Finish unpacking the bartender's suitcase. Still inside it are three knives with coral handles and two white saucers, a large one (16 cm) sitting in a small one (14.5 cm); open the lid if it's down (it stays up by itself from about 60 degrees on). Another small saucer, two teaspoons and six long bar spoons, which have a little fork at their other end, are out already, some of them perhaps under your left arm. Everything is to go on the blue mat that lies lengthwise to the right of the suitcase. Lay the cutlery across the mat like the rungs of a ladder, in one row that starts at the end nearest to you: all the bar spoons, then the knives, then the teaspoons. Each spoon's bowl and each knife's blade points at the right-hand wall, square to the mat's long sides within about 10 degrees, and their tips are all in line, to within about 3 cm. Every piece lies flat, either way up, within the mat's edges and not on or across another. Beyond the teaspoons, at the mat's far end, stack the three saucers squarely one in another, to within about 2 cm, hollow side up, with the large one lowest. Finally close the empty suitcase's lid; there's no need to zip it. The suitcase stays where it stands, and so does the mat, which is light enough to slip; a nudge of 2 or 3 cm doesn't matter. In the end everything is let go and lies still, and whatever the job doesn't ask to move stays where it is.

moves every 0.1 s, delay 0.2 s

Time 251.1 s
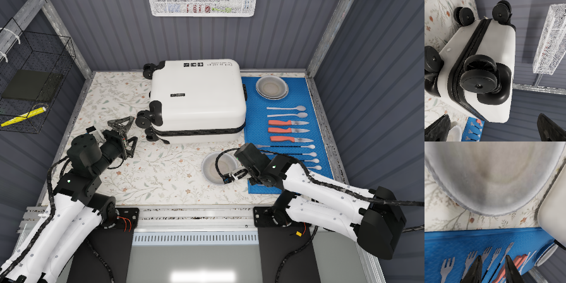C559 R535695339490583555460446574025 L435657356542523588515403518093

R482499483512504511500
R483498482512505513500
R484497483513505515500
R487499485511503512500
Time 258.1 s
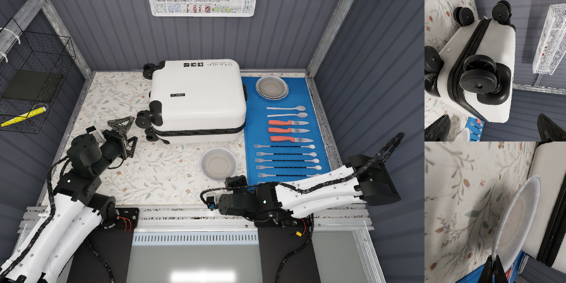C559 R517693325465560572472420553004 L435657356542523588515403518093

R521492498492508495497
R533487497488512493497
R544488496485514490497
R542497495486511488497
R547499496486511486497
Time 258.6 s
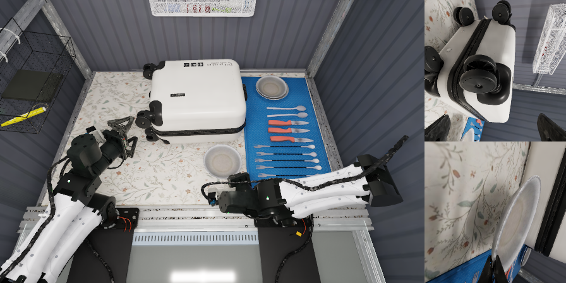C559 R520687326471563572477422558004 L435657356542523588515403518093

R550499496485512485497
R544498497487511487497
R544497500487511487497
R546497502487510487497
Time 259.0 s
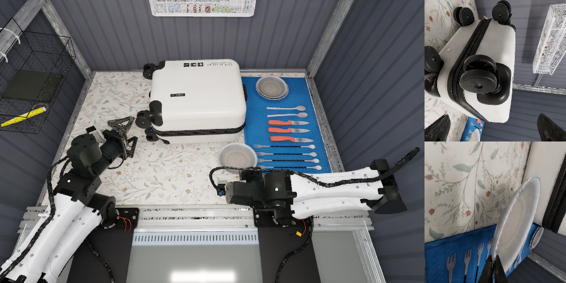C559 R532683327485571568481430569004 L435657356542523588515403518093

R538500501489507488497
R535499504490504488497
R533500509490502488497
R525500508491501491497
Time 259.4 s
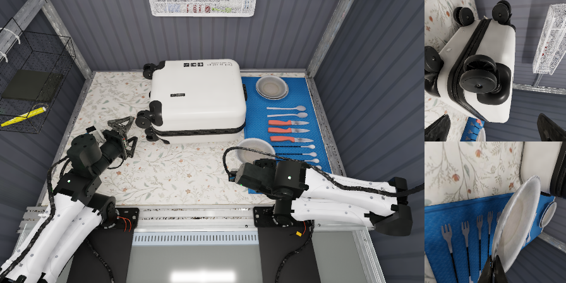C559 R544679331500576565490436576004 L435657356542523588515403518093

R520499513492497492497
R513500518493494494497
R509500518495495497497
R504498524497492499497
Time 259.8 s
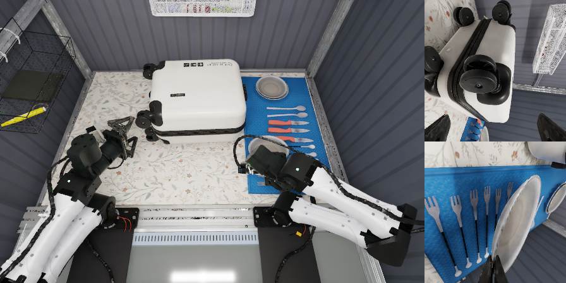C559 R556678335515579560493441580004 L435657356542523588515403518093

R499498532498489501497
R501497534499491502497
R499497540500489503497
R495496546502486505497
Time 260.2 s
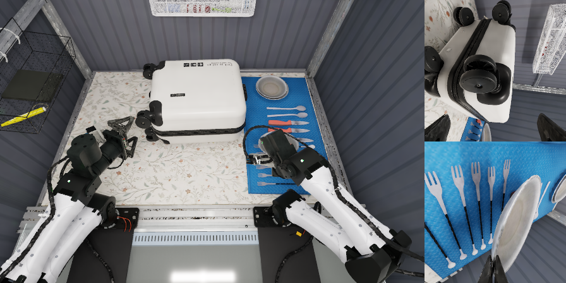C559 R564678341523580556495444582004 L435657356542523588515403518093

R496495551504486506497
R497494555507485507497
R495493557509484507497
R496491559510484507497
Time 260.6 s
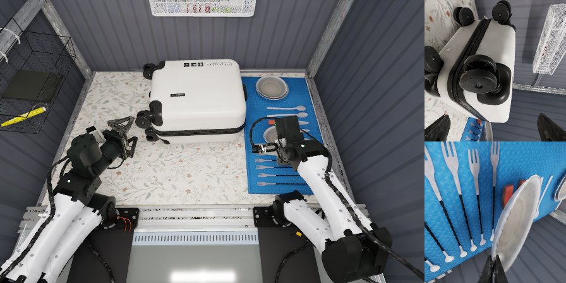C559 R569679351523582553494447584004 L435657356542523588515403518093

R492490549510485507497
R492489550511485507497
R493488552512486508497
R497490558512486508497
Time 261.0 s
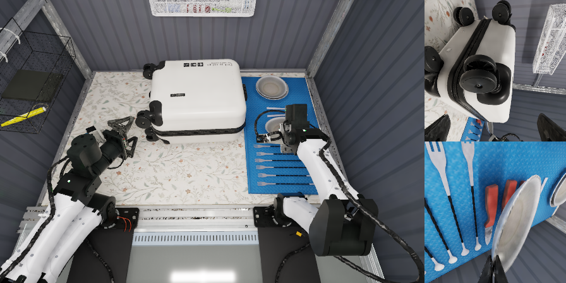C559 R573681364518582554491447584004 L435657356542523588515403518093

R494490549511487507497
R493489550512487507497
R492489552513486507497
R495491558513487508497
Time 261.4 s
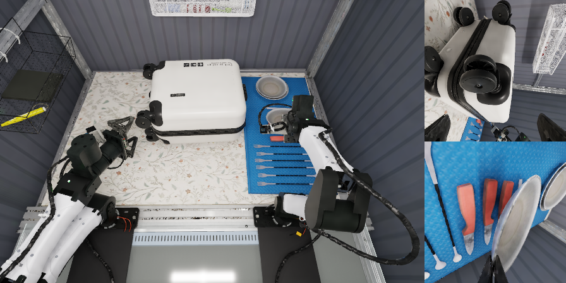C559 R576682375513581557489444582004 L435657356542523588515403518093

R493491549512488507497
R491490549513487507497
R490489552513487507497
R492491558513487507497
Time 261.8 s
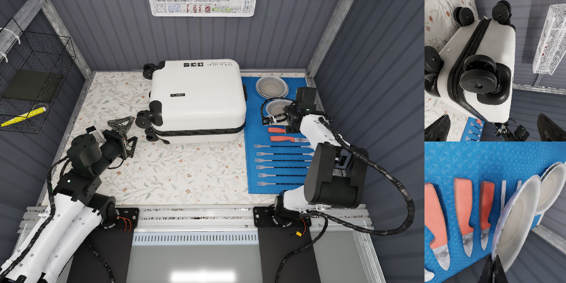C559 R578683387508579561488440579004 L435657356542523588515403518093

R491491549512488506497
R490491547513488507497
R489491549513488507498
R490492556513488507497
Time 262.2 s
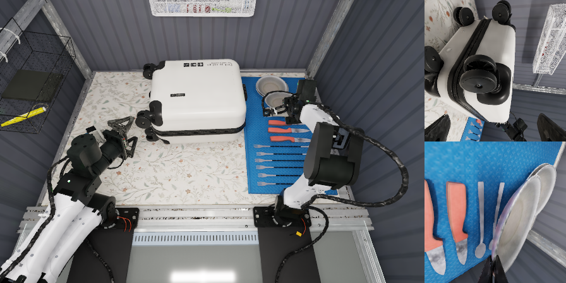C559 R580685400503577564486437576004 L435657356542523588515403518093

R490491547512488506497
R489492546512488506497
R489493547512488507498
R489495550512488507497
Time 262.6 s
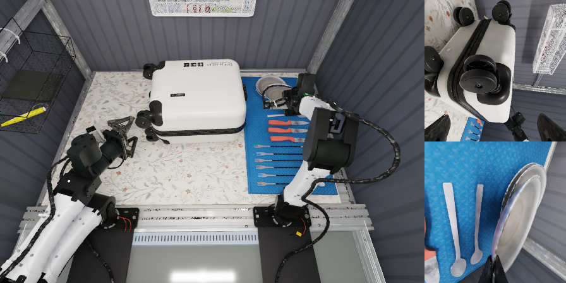C559 R580686412499574567485433573004 L435657356542523588515403518093

R489498548511488507498
R489499541510488506497
R488497536510488506497
R488500526509489506497
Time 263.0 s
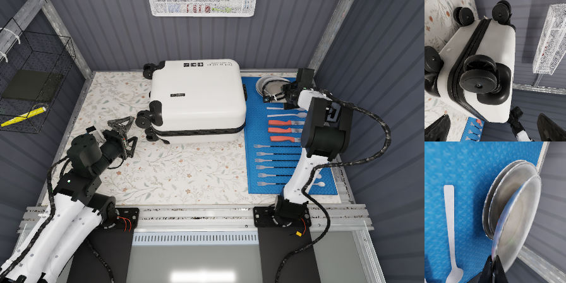C559 R581689424495572570484431570004 L435657356542523588515403518093

R487502517509490505497
R487503512508491505498
R487502510508491504497
R487502508507491505497
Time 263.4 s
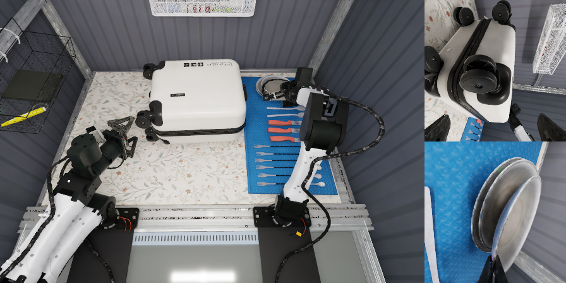C559 R581692429493570571483429569004 L435657356542523588515403518093

R487505506506491505497
R487508505505491505498
R487510504505491505498
R487512503505491505498
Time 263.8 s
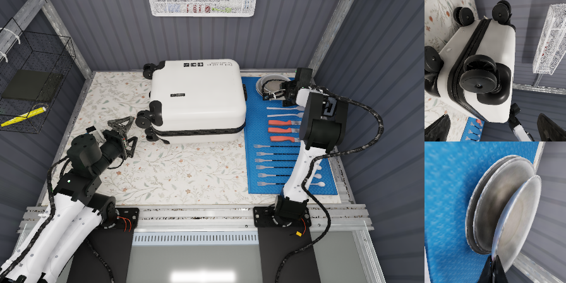C559 R581693431493568573483428567004 L435657356542523588515403518093

R487509502504492505498
R487508501504492504498
R488507501503493504498
R488507501503493504498
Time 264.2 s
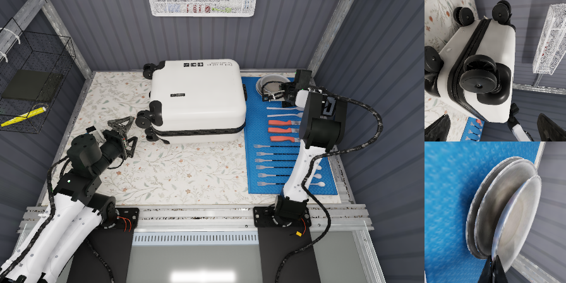C559 R581694431492567574482426565004 L435657356542523588515403518093

R488507501502493505498
R488507500502493505498
R489506500502493504497
R490504499501494504498
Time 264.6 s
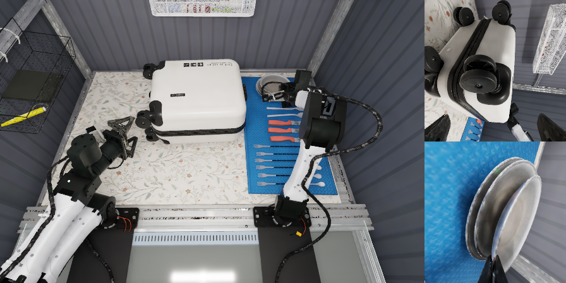C559 R581695432491566574482426564004 L435657356542523588515403518093

R493502500501496503498
R495500500501497502498
R496500500
R498499500
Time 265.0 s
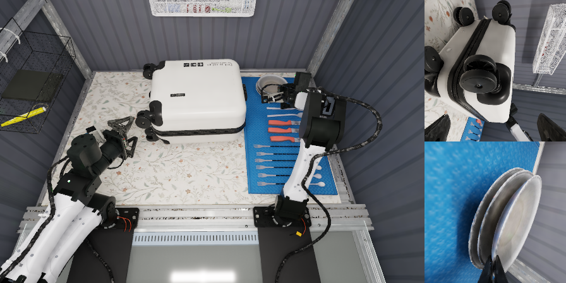C559 R579696432486565575482424563004 L435657356542523588515403518093

hold
hold
hold
hold
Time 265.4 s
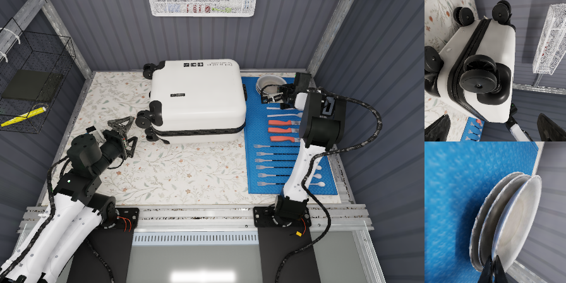C559 R578696431484565575482424562004 L435657356542523588515403518093

R500499500500500500517
R500499500500500500517
R500499500500500500512
hold
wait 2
